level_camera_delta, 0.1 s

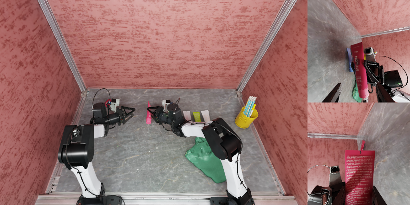R -18 774 571, -80 24 55, 27 96 -4, 35. L -117 752 546, 85 19 50, 26 -96 -8, 51. Camera 898, 0 77 64, 100 -1 0

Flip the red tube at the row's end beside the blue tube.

R521494500502499483465 L471516497500508516501
